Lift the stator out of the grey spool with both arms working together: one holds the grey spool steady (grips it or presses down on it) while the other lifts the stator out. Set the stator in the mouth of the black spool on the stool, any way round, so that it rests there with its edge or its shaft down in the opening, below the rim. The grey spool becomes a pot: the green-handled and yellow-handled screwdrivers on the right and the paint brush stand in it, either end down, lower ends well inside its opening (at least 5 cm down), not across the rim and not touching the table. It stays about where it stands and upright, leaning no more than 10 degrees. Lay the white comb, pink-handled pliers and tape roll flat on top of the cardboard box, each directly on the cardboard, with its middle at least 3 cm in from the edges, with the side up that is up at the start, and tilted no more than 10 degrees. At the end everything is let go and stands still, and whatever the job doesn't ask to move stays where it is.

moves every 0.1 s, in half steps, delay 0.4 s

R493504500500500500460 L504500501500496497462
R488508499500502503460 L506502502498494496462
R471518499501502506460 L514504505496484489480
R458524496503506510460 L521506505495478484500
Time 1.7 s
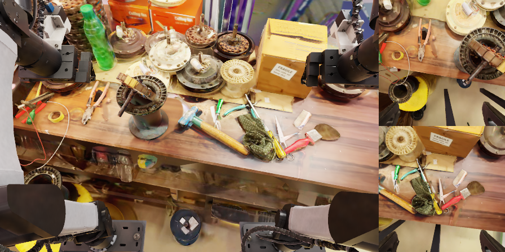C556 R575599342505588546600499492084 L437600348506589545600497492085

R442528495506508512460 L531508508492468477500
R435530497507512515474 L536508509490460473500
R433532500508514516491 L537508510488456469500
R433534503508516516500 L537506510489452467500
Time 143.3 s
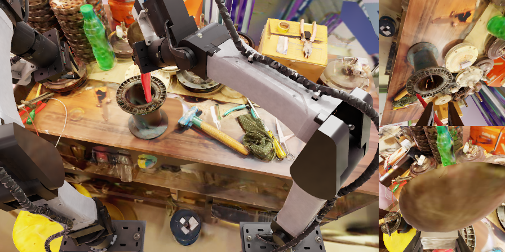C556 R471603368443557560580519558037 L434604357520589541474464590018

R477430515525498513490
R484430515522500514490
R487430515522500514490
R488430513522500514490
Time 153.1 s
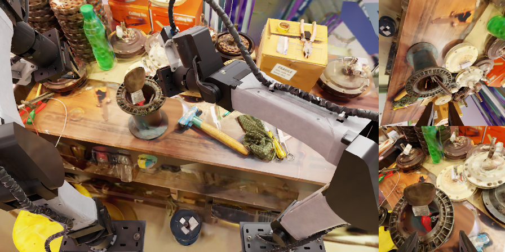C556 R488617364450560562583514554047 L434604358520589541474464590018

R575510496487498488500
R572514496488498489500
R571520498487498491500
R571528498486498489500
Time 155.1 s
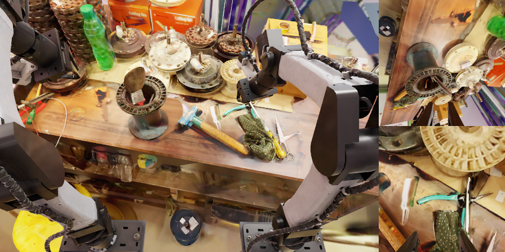C556 R546649373486593534594503533047 L434604358520589541474464590018

R527498500494498495500
R528500503494498495500
R526500502494498495500
R523500499495498496500
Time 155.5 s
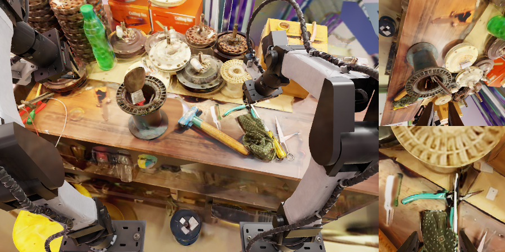C556 R551652374489594531595500532047 L434604358520589541474464590018

R518496499
R520494500497498498500
R520496500495498496500
R519498501494498498500
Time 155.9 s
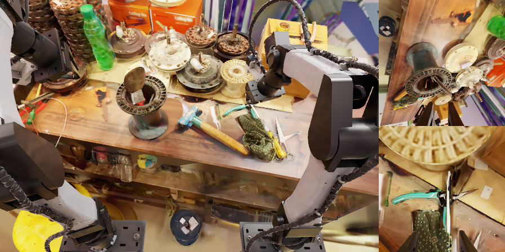C556 R555654375491595529595499531047 L434604358520589541474464590018

R514494501
R511490498
R508488496
R507488498
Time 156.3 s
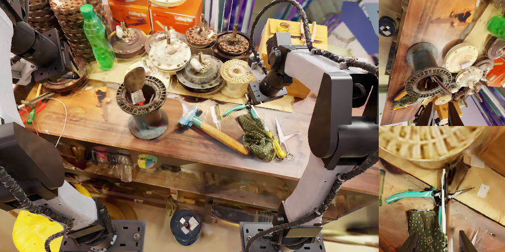C556 R557655375493596528595498530047 L434604358520589541474464590018

R507488498
R507488498
R507488498
R507488498
R505490496
R501494496
R499498494
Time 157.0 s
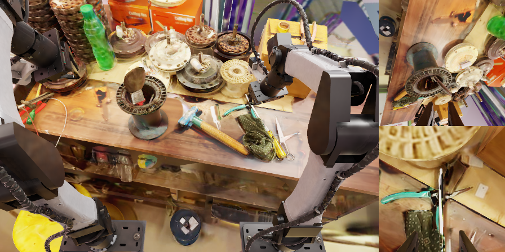C556 R557655375493596528595498531047 L434604358520589541474464590018

R497498498
hold
hold
hold
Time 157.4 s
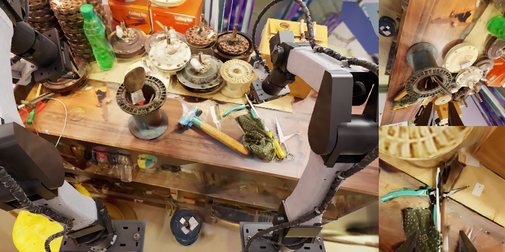C556 R558655375493596527595498531047 L434604358520589541474464590018

R497496500
hold
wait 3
R497504500502500501474
R498510503502500501474
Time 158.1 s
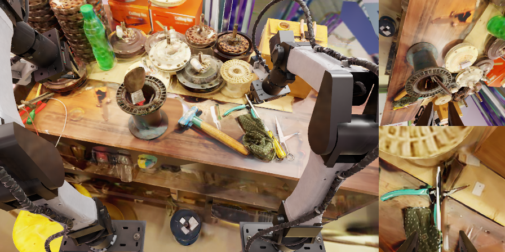C556 R558654375493596526595498531047 L434604358520589541474464590018

R495522506502500501487
R494534511
R494548511
R492556507499502502500
R492548504
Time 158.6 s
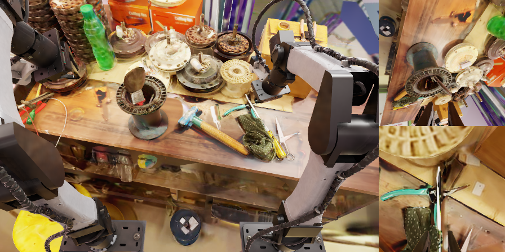C556 R558655376493596527595498531022 L434604358520589541474464590018

R492540504
R495534504
R494532501
R494532498
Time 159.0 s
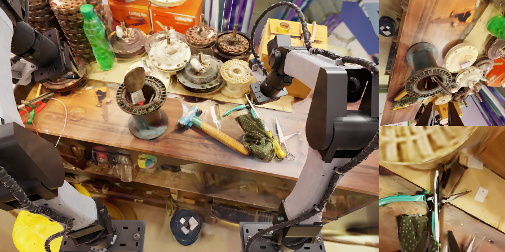C556 R558660377493596526595498531022 L434604358520589541474464590018

R494532498
R495532496
R495530496
R495528494
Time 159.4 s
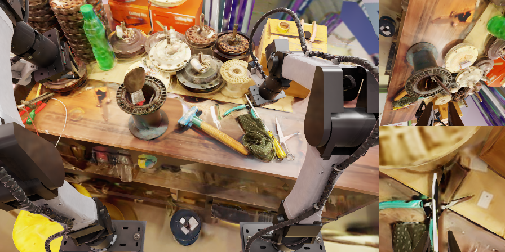C556 R558663378493596527595498531022 L434604358520589541474464590018

R494524495
R495520494
R495518494
R493518492
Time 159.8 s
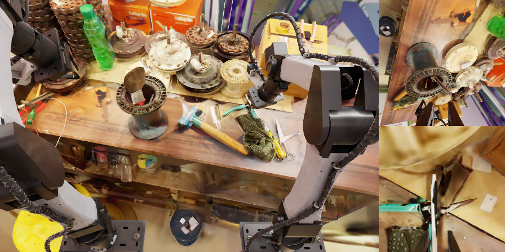C556 R558666378493596527595498531022 L434604358520589541474464590018

R494518491
R494518491
R494518491
R494518491
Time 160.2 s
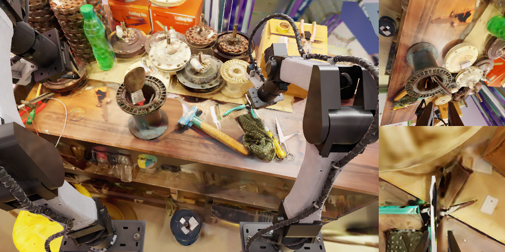C556 R558666379493596528595497531022 L434604358520589541474464590018

R494518491
R494518491
R494518491
R494518491
R496514492
R495508496
R496502499
R496500502
hold
R496500499
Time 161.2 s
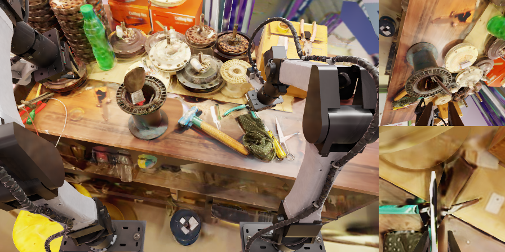C556 R558668377493596527595498530022 L434604358520589541474464590018

hold
R496500499
R496500499
R496500499
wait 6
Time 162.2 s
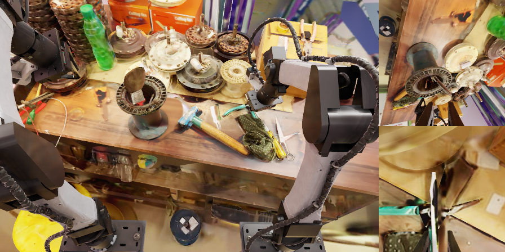C556 R558668377493596527595498530022 L434604358520589541474464590018

R500500500500500500478
R500498500500500500478
R503500500500500497492
R506500499500502497493
R506500499500500497493
R506500499
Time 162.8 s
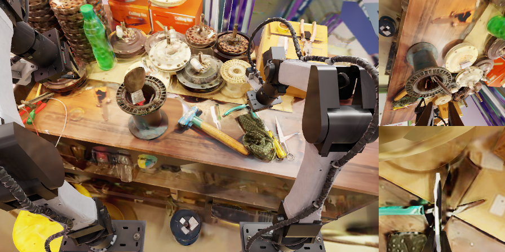C556 R557668377492596527595500530007 L434604358520589541474464590018

R506500499
R506500499
R506500499
R506500499
R506500499
R506500499
R504500501
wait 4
R503492500
R504486498
R504464495
R503442492
R493410490507500500493
R482378491516498505493
R459354492530496510493
R435346494537494514493
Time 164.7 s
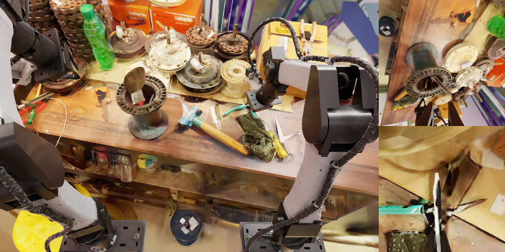C556 R557667376493597524595500530007 L434604358520589541474464590018

R410354491542494521493
R396366486543494526493
R393376483545494530493
R393374491549494531493
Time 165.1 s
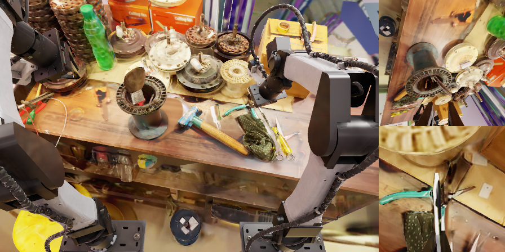C556 R554652375492594534595497532007 L434604358520589541474464590018

R394366499552494534493
R394358502557494534493
R394354502557496534493
R397352501557496534493
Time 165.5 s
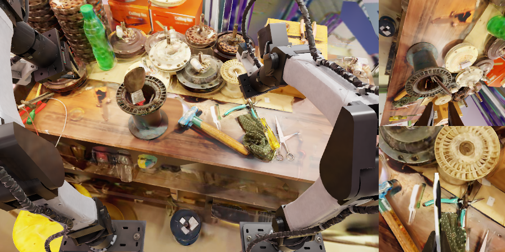C556 R539636371481584550593499536007 L434604358520589541474464590018

R399348503558498535493
R406344503558500535493
R407340501560500537493
R410334501562500538493
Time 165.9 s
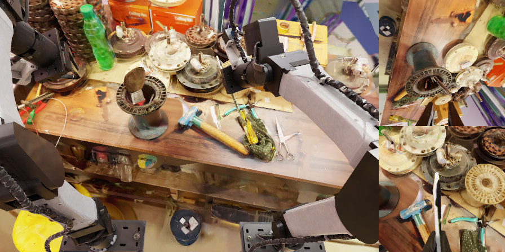C556 R522620369468568566590502543007 L434604358520589541474464590018

R443360503551502532493
R444350501551502535493
R438338497556502536493
R451354496548502533493
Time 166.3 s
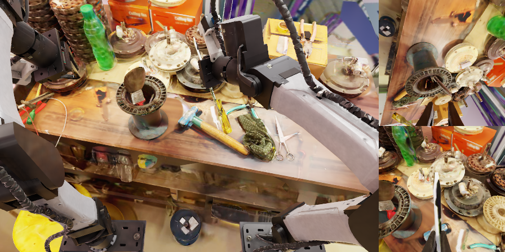C556 R506607367458549576588502548007 L434604358520589541474464590018

R438340494551498535493
R435330497554500538493
R452350502547502534493
R442354492550498534493
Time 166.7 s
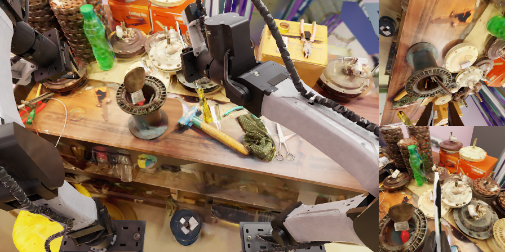C556 R495596366452533582586500550007 L434604358520589541474464590018

R443354490551498535493
R438368489554498535493
R442384485553496536493
R461398486547498534493
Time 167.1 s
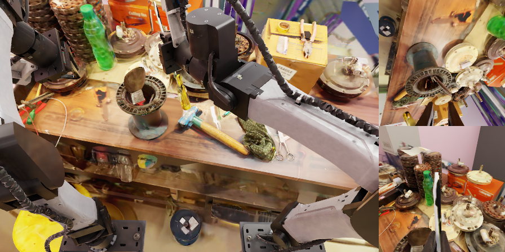C556 R485585366449516584585501552007 L434604358520589541474464590018

R479418487539500531493
R489438487533500527493
R492450487528500523493
R494456488525500521493
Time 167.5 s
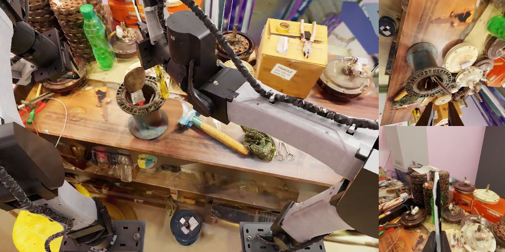C556 R474578366446497584584499554007 L434604358520589541474464590018

R493456485523498519493
R499452484520498517493
R499452484519498519493
R499456484519498519493
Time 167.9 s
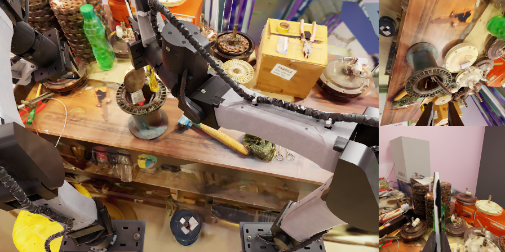C556 R471578366446488584584498554007 L434604358520589541474464590018

R498462486517498517493
R499464487517498515493
R502458487515498513493
R506454485514498515493
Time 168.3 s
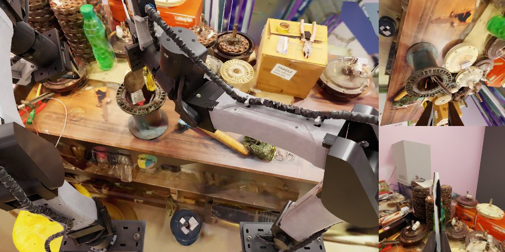C556 R469578366446484583584498554007 L434604358520589541474464590018

R506452485514498515493
R506454485512498514493
R505456486512498514493
R505456486512498514493
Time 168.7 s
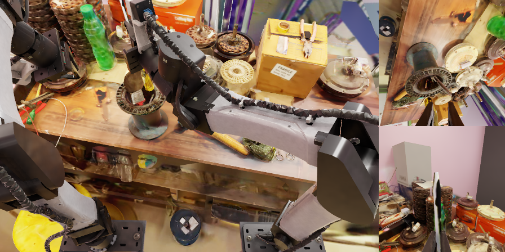C556 R469580366446482583584498554007 L434604358520589541474464590018

R505456486512498514493
R505456486512498514493
R505458486511498513493
R505458486511498513493
R505462486511498513493
R506462489510498510493
R506464489510498510493
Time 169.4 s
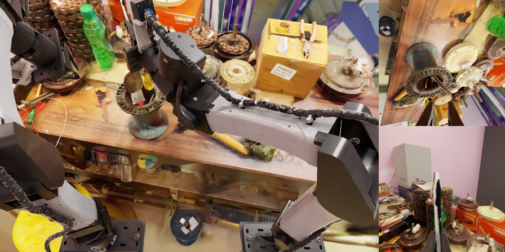C556 R469579366447481582584498554007 L434604358520589541474464590018

R506466489508498509493
R506466489508498509493
R506466489508498509493
R506466489508498509493
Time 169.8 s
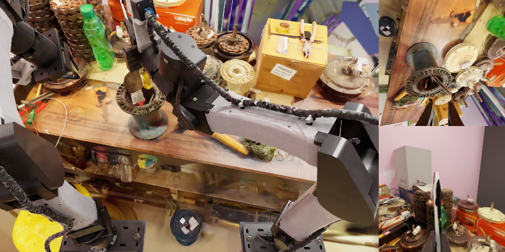C556 R469578365447480582584498554007 L434604358520589541474464590018

R506466489507498510493
R506468489507498510493
R506470489507498508493
R504474491507498508493
R504476491505498506493
R504478491505498506493
R503480492504498505493
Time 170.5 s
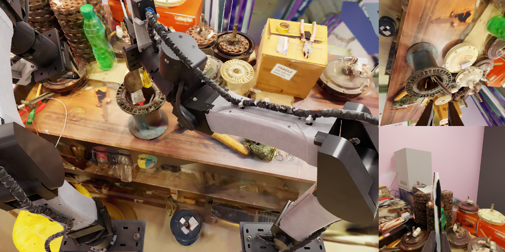C556 R469577365447478582584499554007 L434604358520589541474464590018

R503480492504498505493
R503486492504498505493
R504492491504498505493
R504494491504498505493
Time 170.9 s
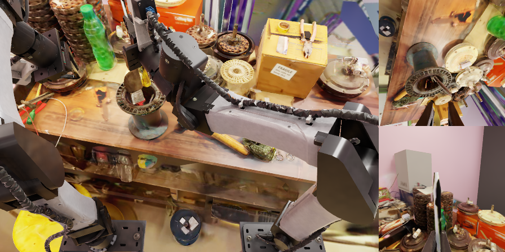C556 R469577365447477582584499554007 L434604358520589541474464590018

R503500492
R503498492504498505493
R503500492504500505493
R503504492504498505493
R502506494504498505493
R502508494
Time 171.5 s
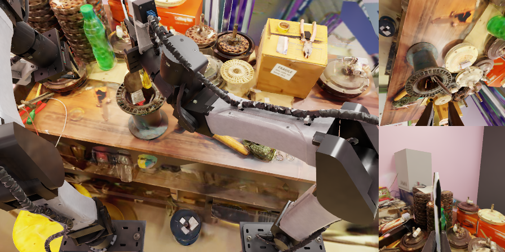C556 R469578365447477582584499554007 L434604358520589541474464590018

R501504496
R501506496
R500508497
R498514496
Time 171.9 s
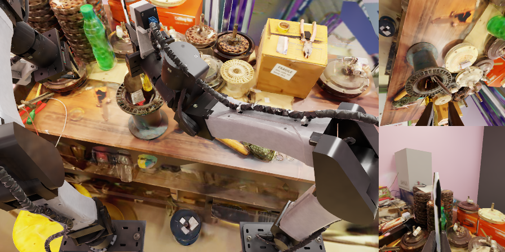C556 R470581364447477582584499554007 L434604358520589541474464590018

R497516498
R497518498
R498516496
R498514496
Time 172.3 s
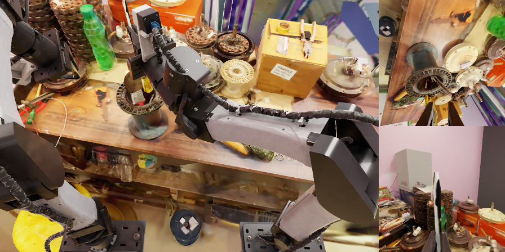C556 R470583364447476581584500554007 L434604358520589541474464590018

R498514496
R498514496
R500510497
R500510497
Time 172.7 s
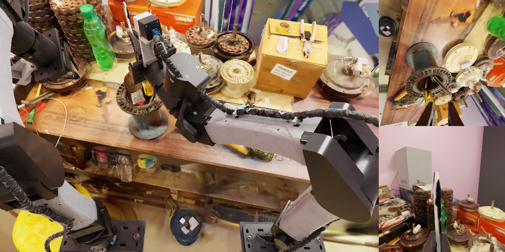C556 R470586364447476581584499554007 L434604358520589541474464590018

R500510497
R500514497
R498518499
R497518498
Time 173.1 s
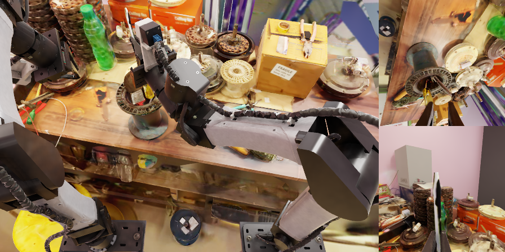C556 R470588363447476581584500554007 L434604358520589541474464590018

R498516496
R500514497
R500514497
R500514497
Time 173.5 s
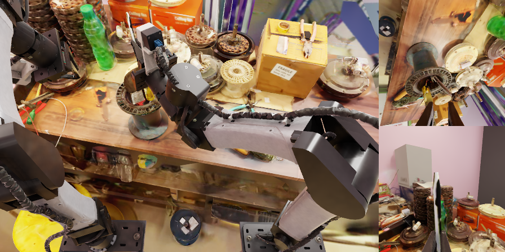C556 R470591363447476581584499554007 L434604358520589541474464590018

R500510497
R500510497
R500512497
R498516499
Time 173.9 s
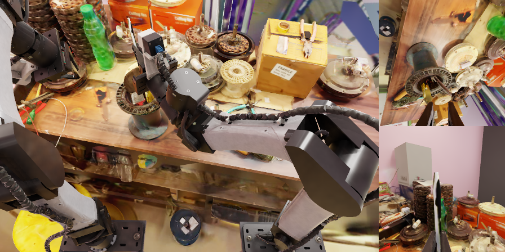C556 R470594363447476581584499554007 L434604358520589541474464590018

R497520498
R498520499
R500518497
R500516497
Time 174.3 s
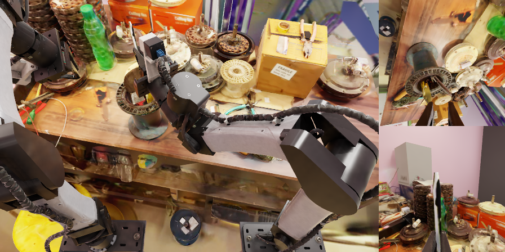C556 R471596363447475581584500554007 L434604358520589541474464590018

R500516497
R498518499
R498514499
R498516499
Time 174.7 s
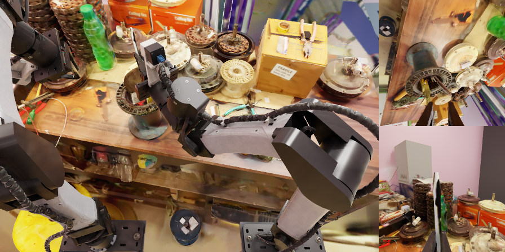C556 R471599363447475581584500555007 L434604358520589541474464590018

R500514497
R500518497
R498518499
R498520499
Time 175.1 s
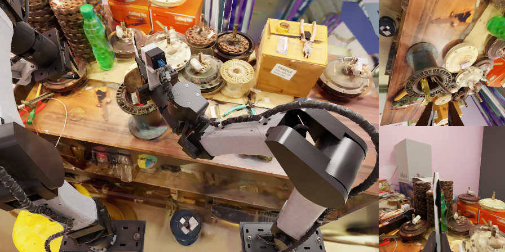C556 R471601363447476581584500555007 L434604358520589541474464590018

R498520499
R500518497
R500518497
R500514497
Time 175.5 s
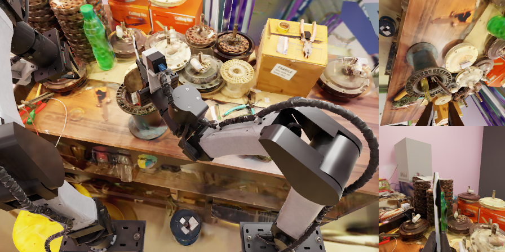C556 R471604363447476581584500555007 L434604358520589541474464590018

R498516499
R498516499
R498518499
R500520497
